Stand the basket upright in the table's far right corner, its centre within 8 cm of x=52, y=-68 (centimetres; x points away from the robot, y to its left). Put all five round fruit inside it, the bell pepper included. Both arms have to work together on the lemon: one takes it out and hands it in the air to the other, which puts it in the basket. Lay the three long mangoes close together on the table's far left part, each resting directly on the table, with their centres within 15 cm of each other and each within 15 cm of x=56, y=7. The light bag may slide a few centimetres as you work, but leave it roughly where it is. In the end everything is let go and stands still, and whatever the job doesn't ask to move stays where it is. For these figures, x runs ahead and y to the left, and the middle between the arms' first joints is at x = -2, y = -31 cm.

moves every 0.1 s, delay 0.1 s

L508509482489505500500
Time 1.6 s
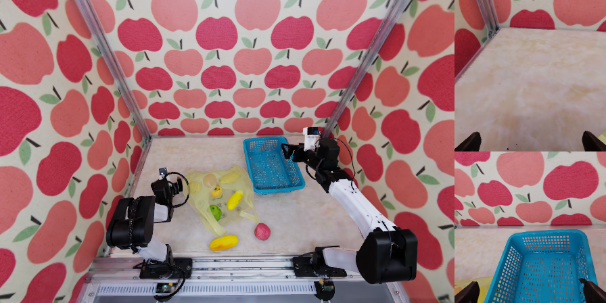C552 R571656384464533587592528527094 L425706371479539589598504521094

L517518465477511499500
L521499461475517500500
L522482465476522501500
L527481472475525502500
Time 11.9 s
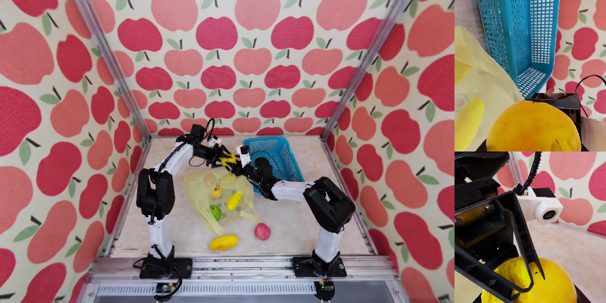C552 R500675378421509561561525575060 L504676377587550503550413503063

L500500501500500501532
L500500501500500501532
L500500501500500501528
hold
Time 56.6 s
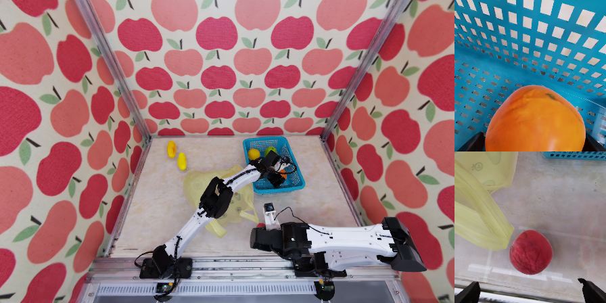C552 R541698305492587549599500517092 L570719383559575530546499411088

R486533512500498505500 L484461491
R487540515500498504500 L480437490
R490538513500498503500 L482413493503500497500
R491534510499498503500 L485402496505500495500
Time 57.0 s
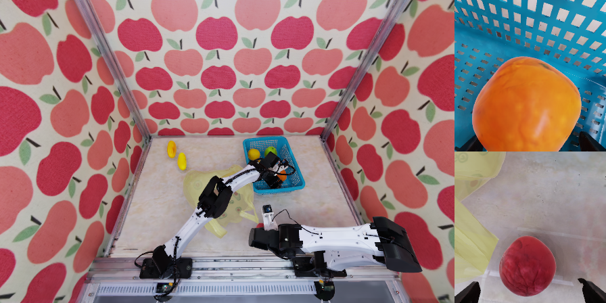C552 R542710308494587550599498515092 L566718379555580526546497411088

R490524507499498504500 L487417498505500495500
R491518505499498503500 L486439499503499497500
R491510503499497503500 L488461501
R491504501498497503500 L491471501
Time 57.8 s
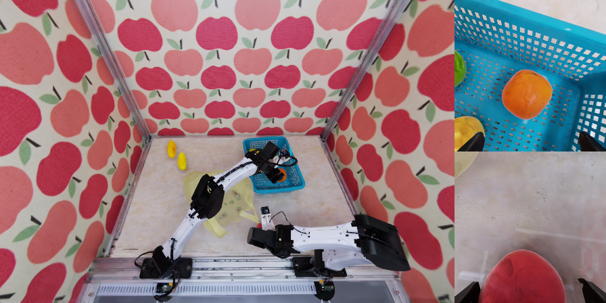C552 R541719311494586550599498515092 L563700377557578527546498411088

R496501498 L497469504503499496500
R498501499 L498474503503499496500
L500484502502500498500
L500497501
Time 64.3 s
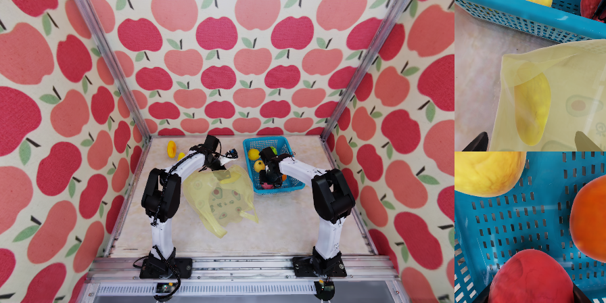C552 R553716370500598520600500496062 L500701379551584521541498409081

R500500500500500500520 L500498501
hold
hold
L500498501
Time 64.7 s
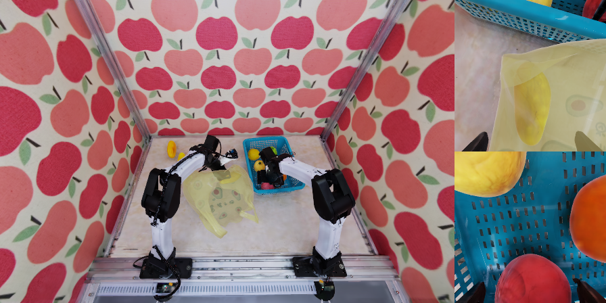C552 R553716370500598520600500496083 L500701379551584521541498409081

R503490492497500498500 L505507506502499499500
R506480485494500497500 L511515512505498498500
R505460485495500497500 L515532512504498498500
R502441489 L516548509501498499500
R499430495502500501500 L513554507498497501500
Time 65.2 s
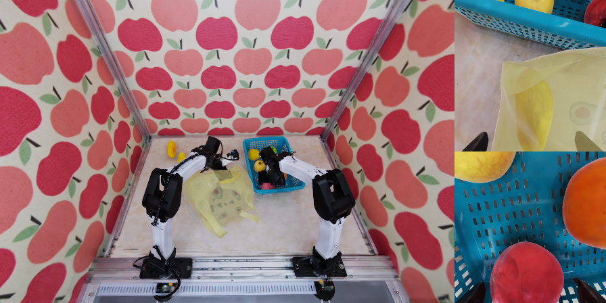C552 R554713367503599514600498496083 L503704380552582524540501408081

R498426497505500502500 L510551507498497501500
R499440496504500502500 L507537507500497501500
R498454495503500501500 L504528507501497501500
R500472494 L502519506501497501500
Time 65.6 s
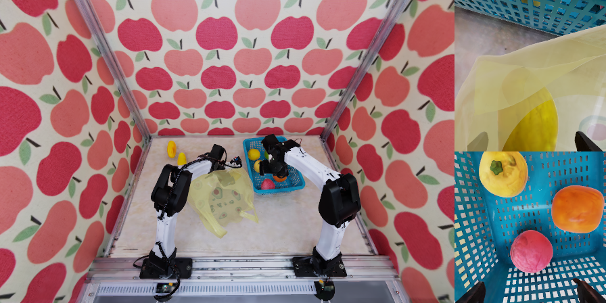C552 R553695370501598519600500496083 L507717380552583520540498408081

R500481493 L500515506500497501500
R499485494 L499513504500497502500
R498485497 L498512503499497502500
R498485498503500501500 L498512503499497502500
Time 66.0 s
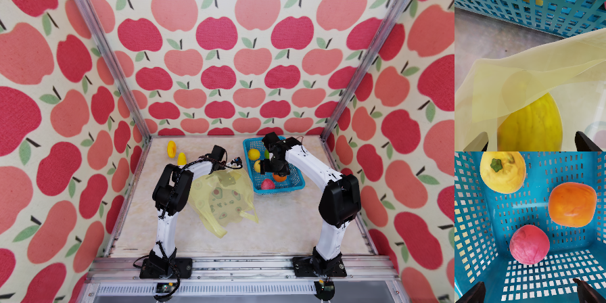C552 R554692368502598517600499496083 L507718381553582521540498408081

R497485499503500501500 L498512503499497502500
R497486499503500501500 L498510503500497502500
R498489500503500501500 L499506502
R499494500 L500502501
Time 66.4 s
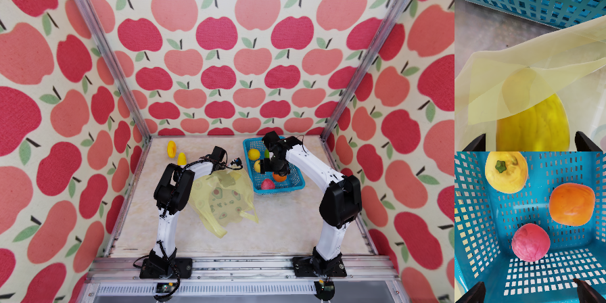C552 R553690368501598519600500497083 L507721381551583522542498409081

hold
hold
R501502501
R501502501
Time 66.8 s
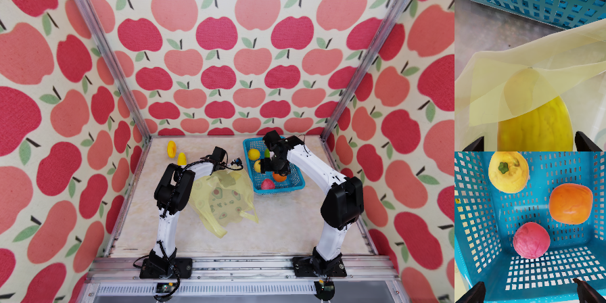C552 R553688367500598520600500497083 L507721382550583523543499410081

R501502501
R501502501
R501502501
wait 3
L500499500500501500460
L500499500500501500460
L500499500500501500460
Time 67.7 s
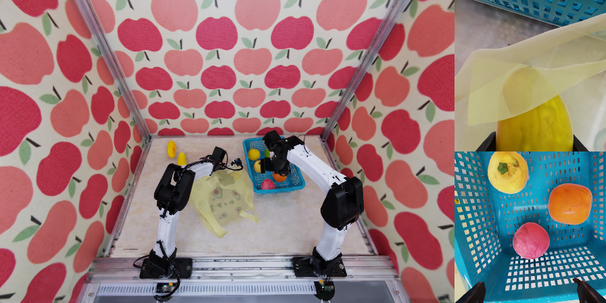C552 R553688368501598520600500497083 L507722381550583523543499410055

L500499500499500500460
L500499500499500500460
L500499500500500500460
R494501508503499497473 L497485500498497500490
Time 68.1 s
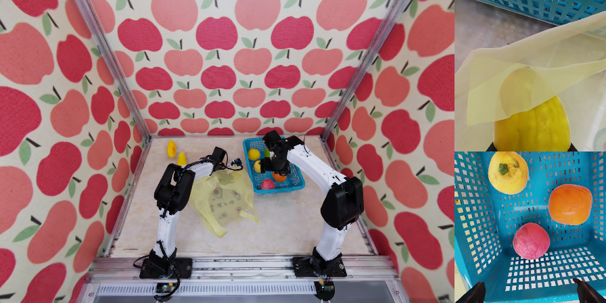C552 R553688368500598520600500496083 L507722381550584522543499410048

R489500516507498494473 L495471499497494501490
R476499526511495492484 L477453505499486500490
R465498533513492491500 L460437513503479499490
R457497538515490491500 L438437520505473498490
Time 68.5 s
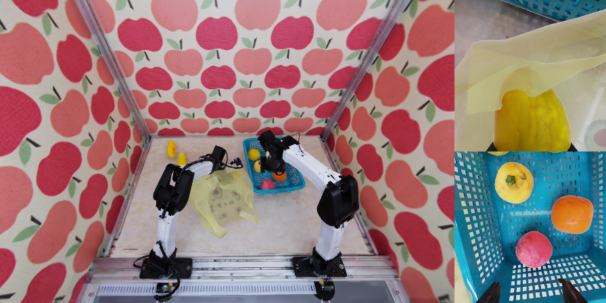C552 R549688372505596526600495500056 L504718380548585521547495412048

R455497539515490491500 L421450522505469499490
R460497535514491492500 L412474516501468500490
R465497531513492493500 L413490511499469501490
R475497524510493494500 L415493510499470501490
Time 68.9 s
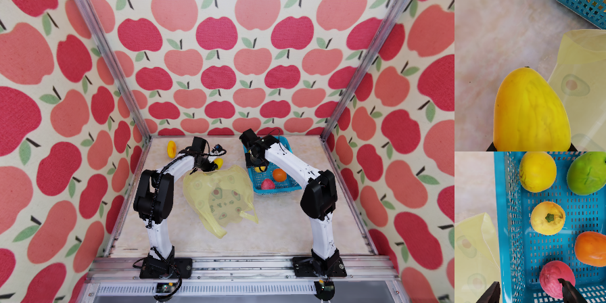C552 R534688382508592539599488508056 L481704387540583538571498430048

R481497519508495495500 L416488513501470501490
R489497513505496496500 L416483515503469501490
R494498508503497497500 L416482515503469501490
R497499504502498498500 L416483515504469501490
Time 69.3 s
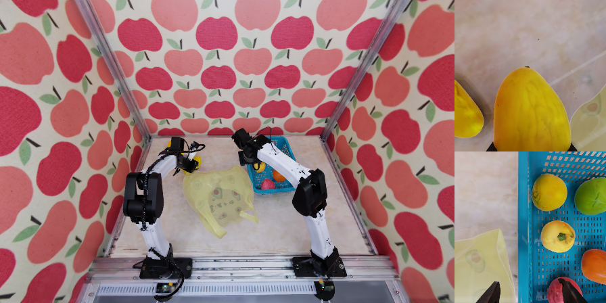C552 R528688387509588546598484511056 L453705390526585546589497455048

R498500503 L415482517504469501490
R498500503 L414483523506468502490
R498500503 L412487530508467502490
R498500502 L421509531506469502490
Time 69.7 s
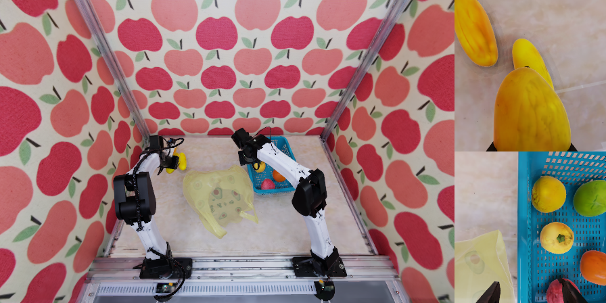C552 R528688387509588546598484511056 L427702394510584553599498485048

R497500502 L429526531505471501490
R497500501 L453538527503478501490
R498500501 L471539525503484502490
L484528521504490502490
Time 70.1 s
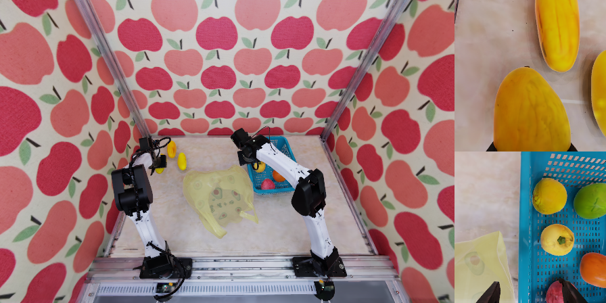C552 R528688388509588547598483513056 L408714399496586552599498511048

L488518520505494502490
L491503517506496503490
L492495515506497503490
L493495511504497503490
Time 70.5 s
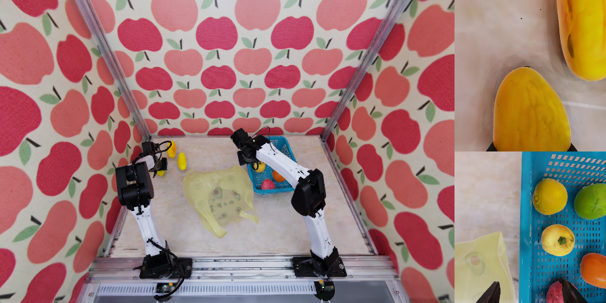C552 R528688388509588547598483513056 L406722402494586551599497515048

L494495510504497502490
L494496509504497502490
L494495509504498502490
L495495508503498502490
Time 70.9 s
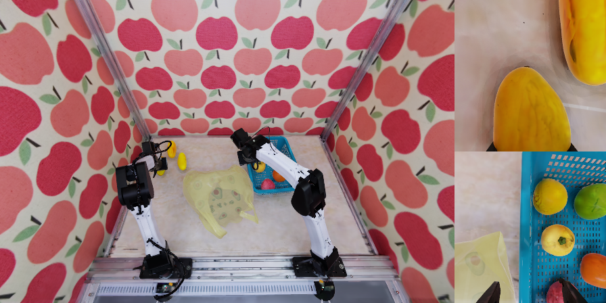C552 R528688388509588547598483513056 L405722403493585552599498516048

L497496506
L498497504
L500499501
hold
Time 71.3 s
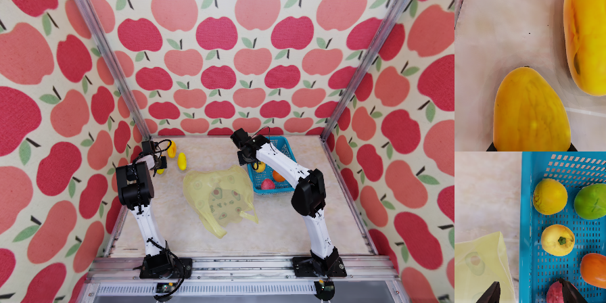C552 R528688388509588547598483513056 L404721404491584554598499518048

hold
hold
L501500499500501500527
L501500499500500500527
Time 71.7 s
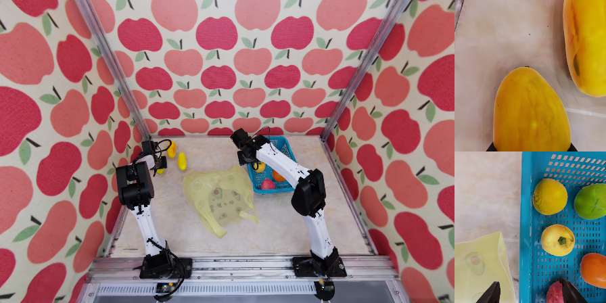C552 R528688388509588547598483513056 L404721405491583554598499518049

L500500499500500500524
hold
hold
hold
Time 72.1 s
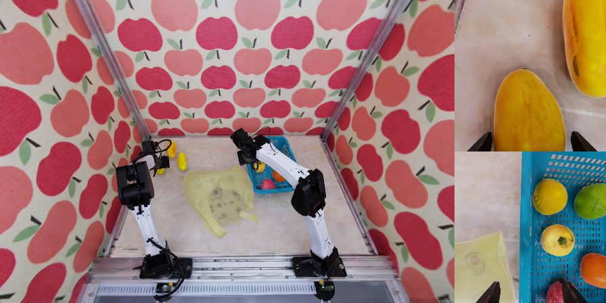C552 R528688388509588547598483513056 L404721405491583555598499518074

hold
R501513509502501501500 L503489487496501499500
R501526518504502503500 L506477476492501498500
R503543517502502502500 L506450473495500498500
R508554514499503499500 L505421476500500500500
R508548510498502499500 L502415485505500501500
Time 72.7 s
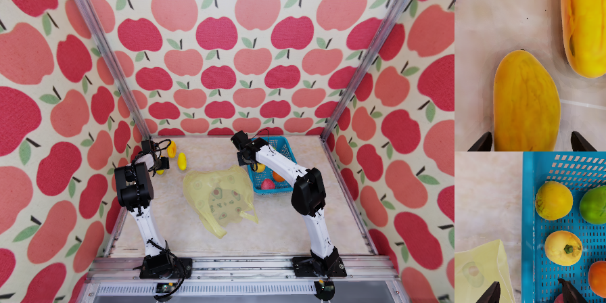C552 R528695391509587549598484511056 L406717400492587549598499518074

R506538506498501499500 L500425491506501502500
R504521503 L500456493
R502510502 L501482491
R502506500 L501493491
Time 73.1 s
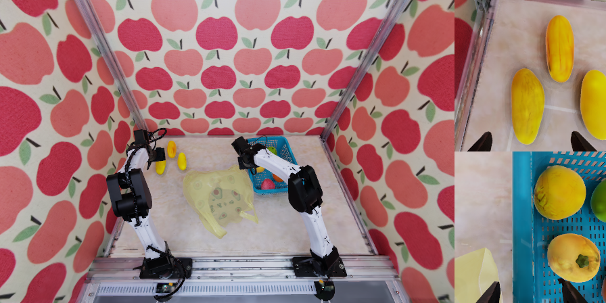C552 R529705393511587547598483510056 L406696399490583556598499518074

R503507498 L500492493
R504508497 L499490497
R504508497 L498488500
R504506497 L497488502
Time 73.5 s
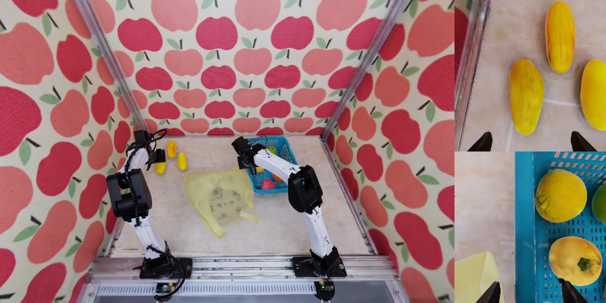C552 R529706393510587548598483510056 L407697396491585552599499517074

R503503498 L498491502
L499496502
hold
R499498500
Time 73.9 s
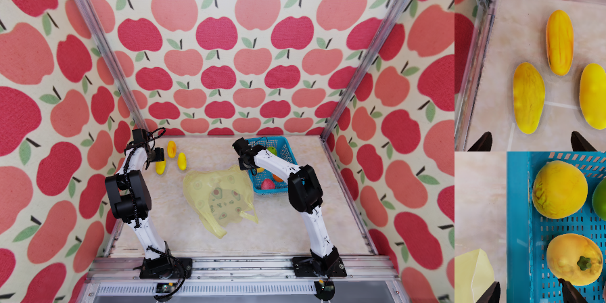C552 R530707393511588547598482510056 L406694397491584554599500517074

R498498500
R498498500
R499498500
R499498500
R499498500
R499498500
R499498500
R499498500
R499498500
R499498500
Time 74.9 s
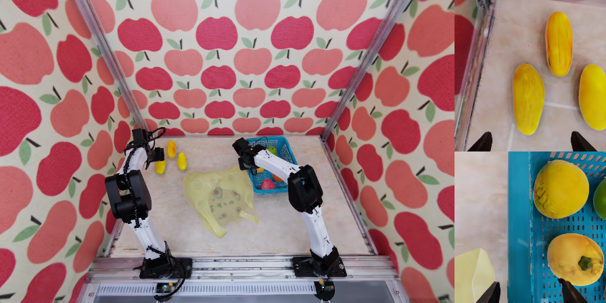C552 R530707393511588547598483510056 L406694397491583554599500517074

R500498500
R500498500500500500460
R500498500500500500460 L500502500
R499498500500500500462 L500502500
R500498501501500500483 L500502499
